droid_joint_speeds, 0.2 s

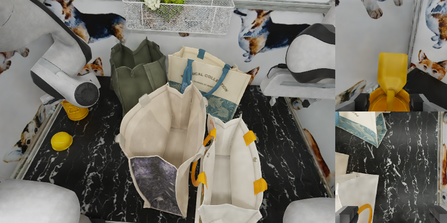R joints -1 -38 0 -158 -1 120 45, 329 -309 316, -1 0 -100, 0 -100 0, 78. L joints -3 5 13 -147 127 142 -111, 478 438 175, 60 62 -52, 72 -69 1, 45. Camera -67 31 717, 64 1 -77, 5 -100 3

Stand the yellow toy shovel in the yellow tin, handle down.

[0.00, 0.00, 0.00, 0.00, 0.00, 0.00, 0.00, 0.00, -0.01, -0.01, 0.01, 0.00, -0.01, 0.00, 0.01, 0.40]
